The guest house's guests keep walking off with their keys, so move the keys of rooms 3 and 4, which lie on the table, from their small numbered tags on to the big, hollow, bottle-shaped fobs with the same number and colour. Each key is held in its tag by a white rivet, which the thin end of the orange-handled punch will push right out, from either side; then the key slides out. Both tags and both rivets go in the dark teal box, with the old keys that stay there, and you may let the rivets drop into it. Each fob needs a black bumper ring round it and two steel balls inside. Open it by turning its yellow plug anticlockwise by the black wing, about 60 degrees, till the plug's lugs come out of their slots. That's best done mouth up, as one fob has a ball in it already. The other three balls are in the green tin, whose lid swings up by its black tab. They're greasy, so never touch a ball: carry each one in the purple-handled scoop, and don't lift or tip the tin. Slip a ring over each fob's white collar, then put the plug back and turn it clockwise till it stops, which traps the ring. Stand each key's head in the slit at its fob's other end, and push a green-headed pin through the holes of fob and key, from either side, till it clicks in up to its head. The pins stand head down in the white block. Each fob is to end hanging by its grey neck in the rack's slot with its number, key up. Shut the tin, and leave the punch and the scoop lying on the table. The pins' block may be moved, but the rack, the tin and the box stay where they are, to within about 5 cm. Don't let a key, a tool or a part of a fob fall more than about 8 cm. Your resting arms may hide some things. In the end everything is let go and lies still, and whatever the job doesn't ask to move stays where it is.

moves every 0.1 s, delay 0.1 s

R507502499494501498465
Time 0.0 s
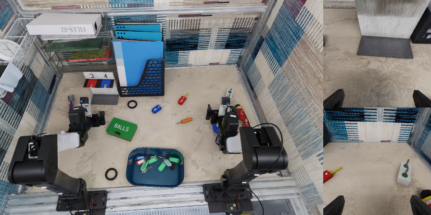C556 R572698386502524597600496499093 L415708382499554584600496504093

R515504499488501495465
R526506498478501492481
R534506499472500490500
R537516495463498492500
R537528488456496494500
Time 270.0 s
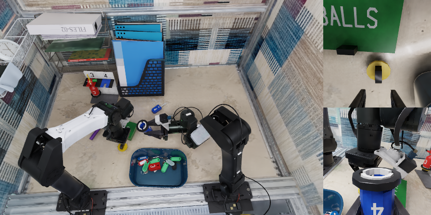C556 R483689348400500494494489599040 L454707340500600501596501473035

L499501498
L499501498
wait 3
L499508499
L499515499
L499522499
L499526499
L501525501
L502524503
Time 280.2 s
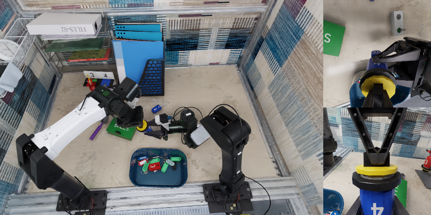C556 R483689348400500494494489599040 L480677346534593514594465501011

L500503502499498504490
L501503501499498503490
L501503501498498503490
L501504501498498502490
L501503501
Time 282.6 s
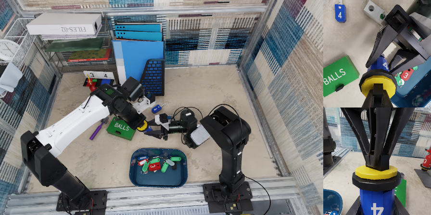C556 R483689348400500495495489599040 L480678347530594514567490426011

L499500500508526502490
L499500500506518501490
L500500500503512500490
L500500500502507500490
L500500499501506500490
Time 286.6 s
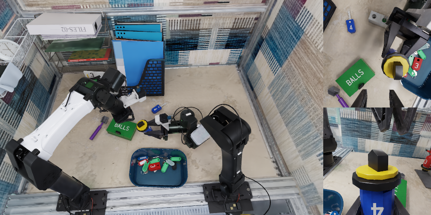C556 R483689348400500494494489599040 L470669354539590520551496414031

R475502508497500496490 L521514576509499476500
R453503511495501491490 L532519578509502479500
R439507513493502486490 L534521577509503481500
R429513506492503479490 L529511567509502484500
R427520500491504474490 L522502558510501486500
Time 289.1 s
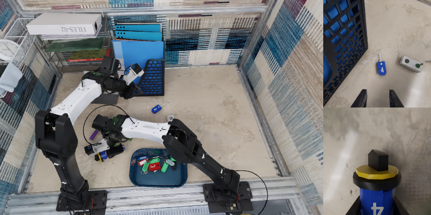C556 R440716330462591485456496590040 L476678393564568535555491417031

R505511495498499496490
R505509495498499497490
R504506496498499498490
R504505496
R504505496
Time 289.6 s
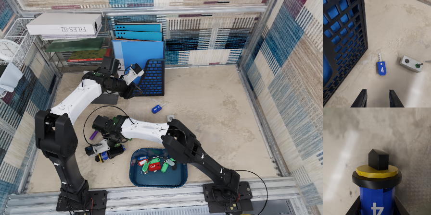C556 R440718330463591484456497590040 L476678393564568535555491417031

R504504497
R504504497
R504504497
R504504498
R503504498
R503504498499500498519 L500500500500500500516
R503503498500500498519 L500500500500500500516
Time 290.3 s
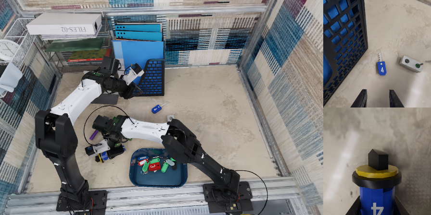C556 R440718329462591484455498589040 L476678393564568535555491417035

R503503498500500498518 L500500500500500500509
hold
R495496503
R495495503
R499482506
R502469508
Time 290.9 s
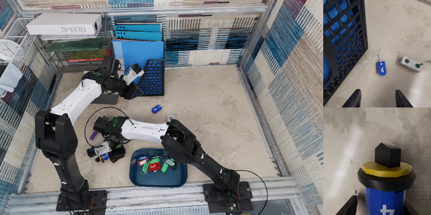C556 R443720328466592482455501589058 L476678393564568535555491417047

R508453511502504503500
R513440513503507503500
R523429516504518506500
R531420521506529510500
R543424527506536512500
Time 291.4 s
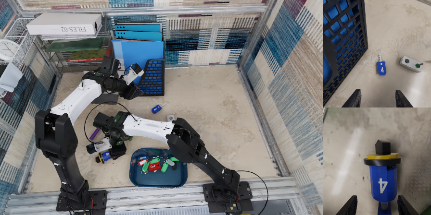C556 R445712328467593483457501590058 L476678393564568535555491417047

R545431533506539514500
R550445540506539514500
R555455543505538513500
R562461544505537512500 L505512499502499499500
R566463543506535512500 L510524499505498498500
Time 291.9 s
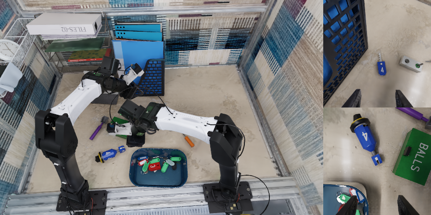C556 R470691338456590504502496600058 L476678393564568535555491417047

R571468537506534512500 L516545500509496495500
R574473531506534512500 L524553503514495492500
R576481524506534511500 L530553508518493488500
R577486519507534511500 L531547515522492486500
R576494513507535511500 L529534521522492485500
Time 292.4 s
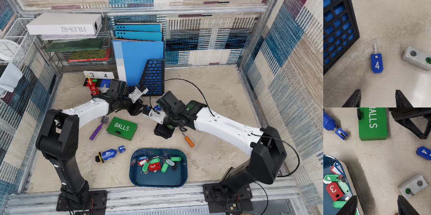C556 R501686348456586525543496590058 L481702387565565540557493418047

R576500508508535511500 L524529521519493486500
R569511504508534511500 L516509519515495489500
R563520502509533511500 L511495516512496492500
R544533502508526509500 L507489511508497495500
R529541503509520508500 L505495506504498497500
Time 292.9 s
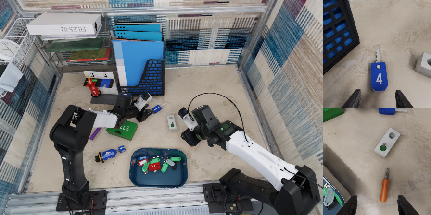C556 R529694346462583541573499568058 L487713391568551552561499421047

R512536506509512506500 L504501502
R503526508510508506500 L503502501
R498502516512506507500 L503504500
R496490519512505506500 L501506499
R496484518511504505500 L500507499
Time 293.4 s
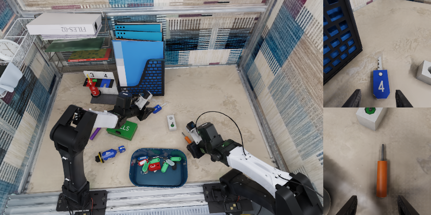C556 R537714341467583545582501558058 L489710393569547555562501422047

R498485515509504504500 L499506499
R499488512508504503500 L499504499
R499488511507504503500 L499502499
R500490509506503503500 L499501499
R500494506504502502500
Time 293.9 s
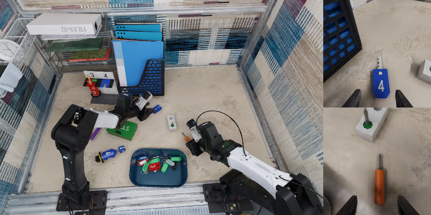C556 R536711344465579551583501556058 L489711393569547555562501422047

R500498503
hold
hold
hold
hold
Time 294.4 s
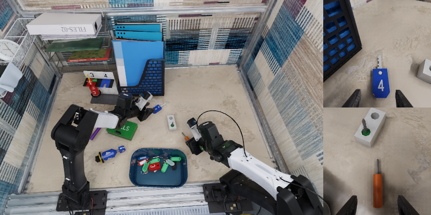C556 R536710345465576554584500555058 L489711393569547555562501422047

L504507501500498500500
L509514503500495500500
L513520505500495500500
L516521507501495499500
L514515512502496498500
L513507517504497497500
L510497516504498497500
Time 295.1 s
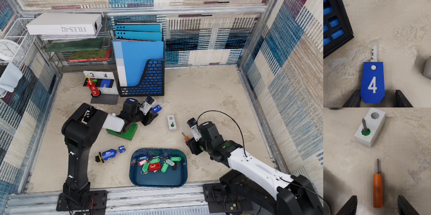C556 R536710345465576554584500555058 L493722392566550556565499424047

L506498510503498498500
L504498505
L503498505
L503498504
L503498504
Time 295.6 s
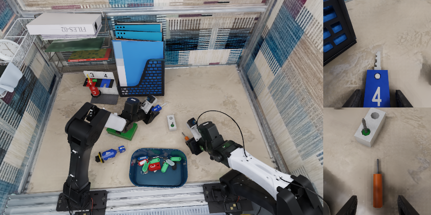C556 R536710345465576554584500555058 L494722395566548558566500425047

L503498504
L502498503
L501498502
L501498501
L501498501
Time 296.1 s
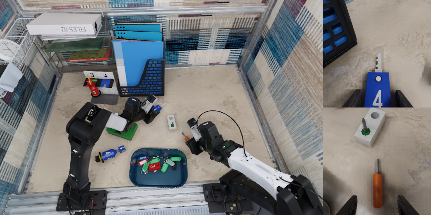C556 R536710345465577554584500555058 L494722396566547559567500425047

L501498501
L501498500
hold
R499506502500500500478
R498513505500500500478
R496518508500500500488
R493516512
R491512515504500502500
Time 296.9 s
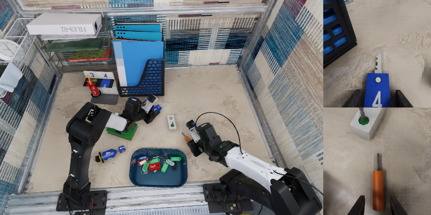C556 R537717345467580550584500555037 L495722396566547559567500425047

R490507518506500504500
R491500516507500504500
R493495513507500504500
R497495507504500502500
R498495506503500502500
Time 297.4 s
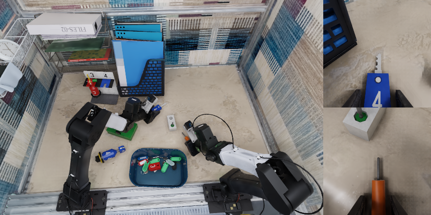C556 R535721348466579552584500555037 L495722396566547559567500425047

R498496505503500501500
R498496505
R499497504
R499498502
hold
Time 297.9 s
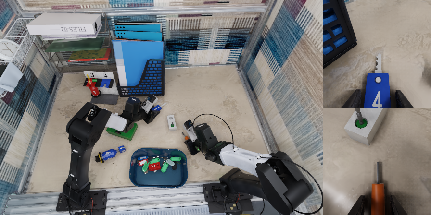C556 R534720349465577553584500555037 L495722396566547559567500425047

hold
hold
R500500500500500500463 L500499500500500500460
R500500500500500500463 L499499500500500500460
R500500500500500500484 L500499500500500500471
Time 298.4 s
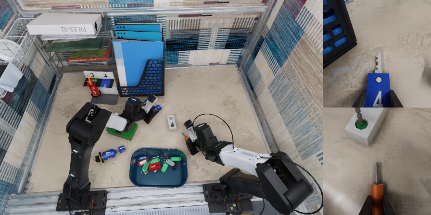C556 R534720349465577554584500555017 L495722396566547559567500425029

R500500500500500500484 L500499500500500500471
R500500500500500500484 L499499500500500500471
L500486500
L499472500
R500487500 L499454484500503501490
R500474499 L499437471501505500490
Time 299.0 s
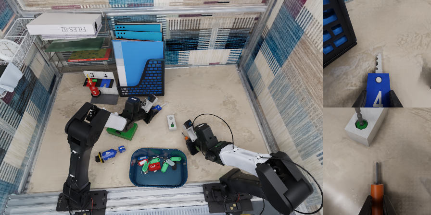C556 R534720349465577554584500555016 L494719395565548558567500425029

R500459494490502502490 L498434452501508500490
R500449488481503504490 L497443439499510501490
R502456477468505505490 L496455431497512503490
R505470463457506506490 L496462428495512504490
R505481452451508508490 L496468424495513504490
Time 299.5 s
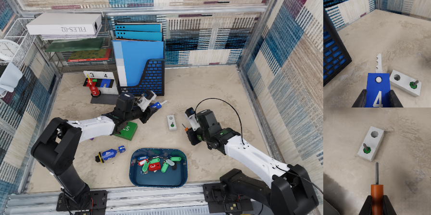C556 R533701351463580547585509551016 L495691377571544555560502420029

R504483448448510510490 L495474421495513504490
R498480446449512512490 L494494416495514505490
R493476448451513513490 L493509414495514506490
R485475449451514512490 L493529416495514506490
R480474451452516512490 L492539421496512506490
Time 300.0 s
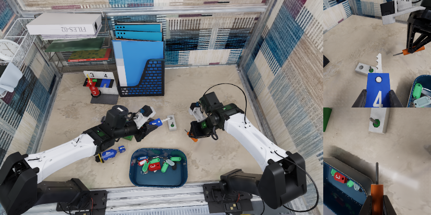C556 R533692341458590506588539526016 L496680345580545540544502410029

R473474453452518510490 L492542428497510504490
R468474454452519508490 L493538434498508503490
R461475456451519505490 L496526450500505500490
R457475458451519502490 L499516464501503498490
R457476461451518497490 L500505486
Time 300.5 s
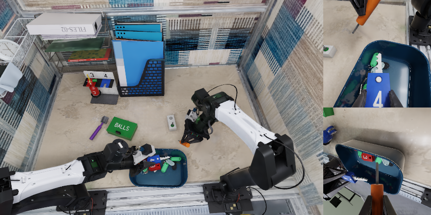C556 R524686331449582475586550490016 L494695315582553523527500404029

R457474463451518493490 L500499498501497497490
R459475465452517489490 L501495505501496497490
R461476465453517487490 L501496504501497498490
R467484470462514488490 L501498502
R472492475471511490490 L500498502
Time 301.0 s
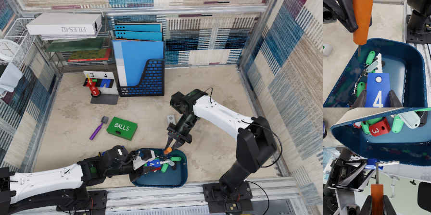C556 R506682319449565444585525453016 L494697311582551524527501404029

R483493483480508493490
R490493490487506496490
R495491493490504498490
R496491492492502500490
R497491492492502500490
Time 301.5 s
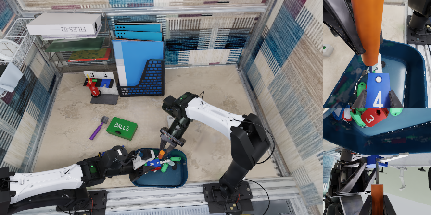C556 R501682316450561439582511444016 L494697312582551525528501404029

R497491492492501500490
R497491492493501501490
R497492493494500501490
R498492494496500502490
R501497498
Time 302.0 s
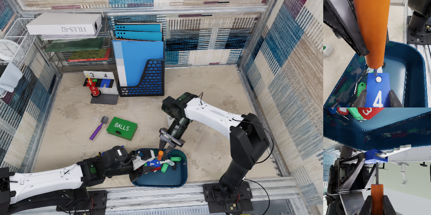C556 R500680314448556435581509442016 L494697312583550525528501404029

R504502500
R504503501
R504504502
R503503502
R503503502
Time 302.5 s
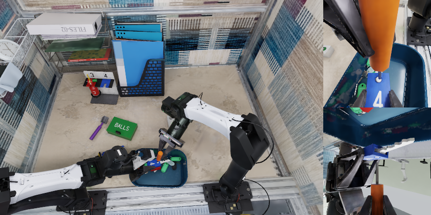C556 R499679313448554434581508442016 L494697312583550525528501404029

R503503501
R502503501
R502502501
hold
hold
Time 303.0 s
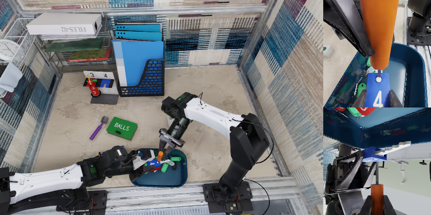C556 R500680313449556435582507443016 L494697312583550525528501404029

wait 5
R498500499
R496500498
R496502499
R496503499
R496504500
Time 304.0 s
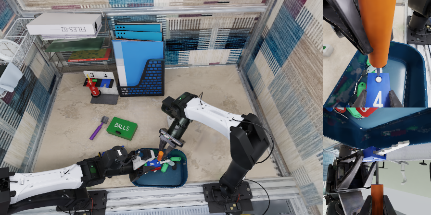C556 R500680313449557435581507443016 L494697312583551525528501404029

R497505499
R497507498
R497508498
R496509498
R496510498
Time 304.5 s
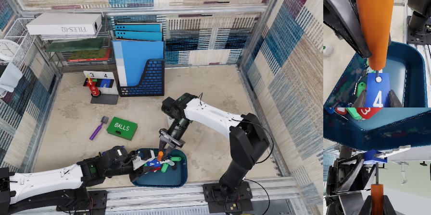C556 R500681314449557435581508442016 L494697312583551525528501404029

R496511498
R496513499 L502498500
R496514499 L502496501
R496515499 L503495501
R497513499 L503494502
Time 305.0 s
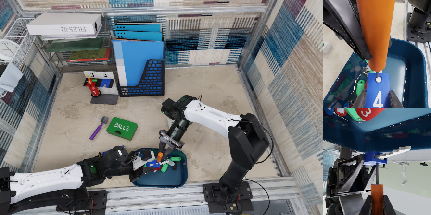C556 R499683313448556435581509442016 L493698311581553524528500404029

R497512499 L503493502501500497490
R497511500 L504492502501500496490
R497511500 L504492502501500496490
R497511499 L504492501501500496490
R498510500 L504492501501500497490
R498509500 L502495501
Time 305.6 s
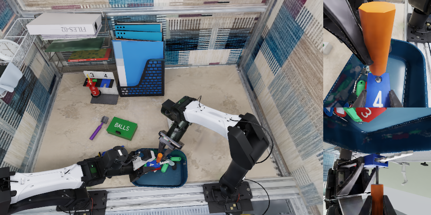C556 R499685313448556435581508442016 L494697312583551524528501404029

R498503500 L498503499
R498499500 L495509498498500503490
R498499500 L496509497498500503490
R498499499 L496508498498500503490
R498499500 L496508497499500503490
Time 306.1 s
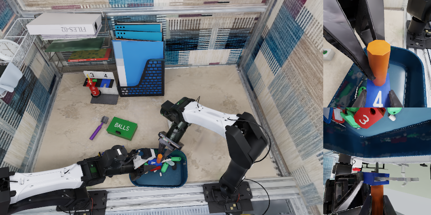C556 R499687313449557435581507442016 L495695312584548525528501404029

R498499500 L496508498499500503490
R499498500 L497508498
R499498500 L497508499
R499498500 L497507499
R499498500 L497507499
R499498499 L497507499
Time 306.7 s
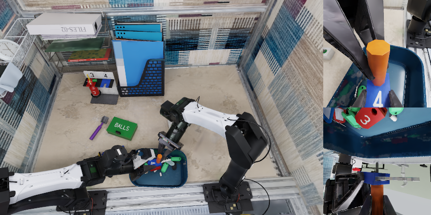C556 R499687313449557436581508443016 L495695312584549525528501404029

R500498499 L497506500
R500498499 L498505500
L499502500
hold
hold
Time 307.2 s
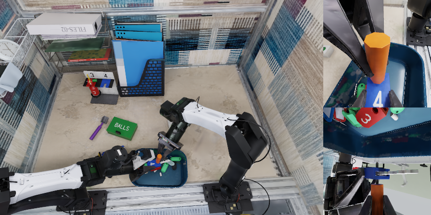C556 R499687313449557435581508443016 L494696312583550524528501404029

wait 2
R502492501
R503486502
R504477502
R506473502
R521479504508498499490
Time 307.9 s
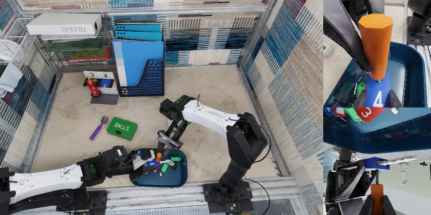C556 R498683313449556435582507442016 L494697312583551525528501404029

R536485508515496498490
R554499512528492495490
R564509514538488492490
R570519514543484487490
R574526516544482482490
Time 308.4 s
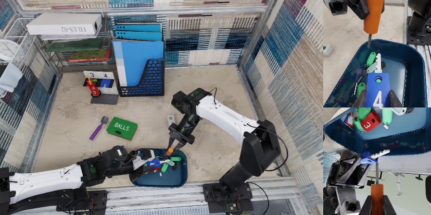C556 R512679318452571449584520449016 L494697312583551525528501404029

R570532520544482477490
R566534524544482474490
R557537528545483473490
R550537533546485473490
R539539536547487474490
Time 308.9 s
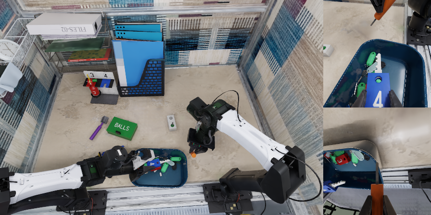C556 R534690321478596483596518477016 L494697312583551525528501404029

R530538540549489476490
R522538543553493480490
R516536546556497485490
R511531548554502493490
R506526548552505499490
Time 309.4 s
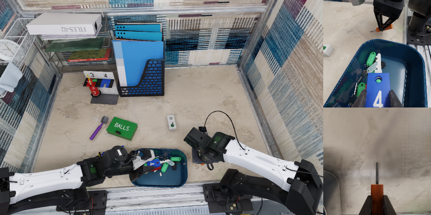C556 R546711324502596529600497503016 L494697312583551525528501404029

R500516543540507503490
R494508536530507506490
R492501528520507506490
R496503519513505504490
R499502512509504503490
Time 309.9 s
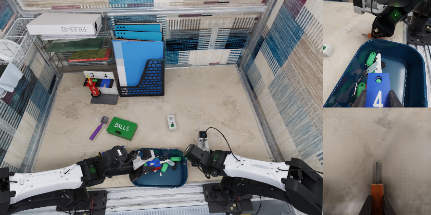C556 R546720333501581559600498501016 L494697312583551525528501404029

R502502507506503502490
R503502505504502501490
R504502504504502500490
R504502503503502500490
R504501503503502500490
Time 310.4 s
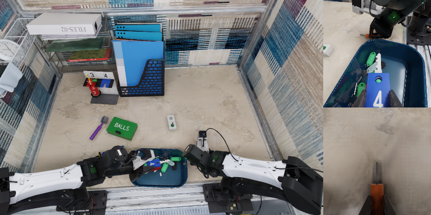C556 R545720335500578563600501499016 L494697312583551525528501404029

R504501502
R504501502
R504502501
R504502501
R504502501502501499520
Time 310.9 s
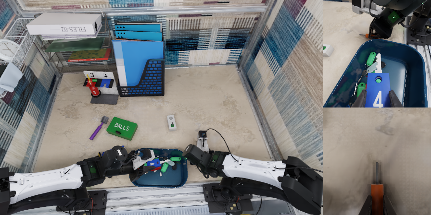C556 R545720335500577563600501499016 L494697312583551525528501404029

R505502501501501499520
R504501501501501499517
R500498502
R500498502
R500498502
R500486497 L502499500501505496490
R500475492 L503498500502510492490
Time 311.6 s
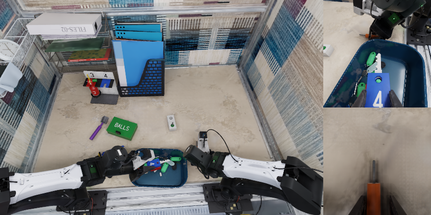C556 R546721335501577563600500498035 L494697312583550524528501404029

R499464485493500500500 L504498498503518486490
R497456481485500501500 L505497495503524481490
R498462476474498504500 L508492490503530477490
R500473468465495506500 L511484486504533473490
R500480463462491513500 L511478484505531473490
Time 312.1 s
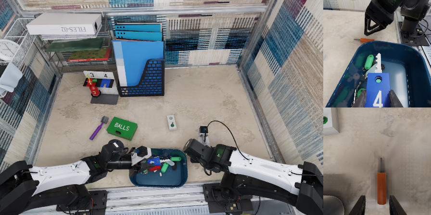C556 R543707331497585553600505497035 L495701315592539510513495401029

R493481459463486520500 L509475483505528474490
R484479459468484529500 L505475484506521480490
R476475461473482535500 L501479486505514486490
R469472465479482540500 L499484489504509492490
R464470469483482543500 L498492492502506496490
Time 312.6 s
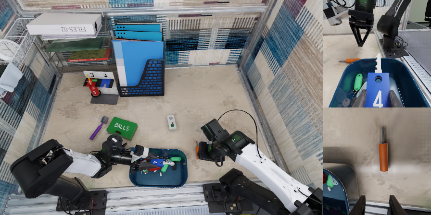C556 R545702322473595515596528493035 L498696312598517489489499401029

R458468475488483546500 L497497494500504498490
R455466479491484548500 L498498496500503499490
R453468482492485549500 L498499497
R453469484493486550500 L498501498
R452467489495487550500 L498501499
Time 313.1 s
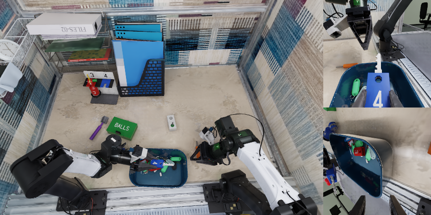C556 R534696315430572493572569493035 L498694311598514485485501401029

R452464493498489550500 L499502499
R453468496501492540500 L499503499
R455474497502493529500 L499503499
R468473502504496520500 L500503500
R480473508503499514500
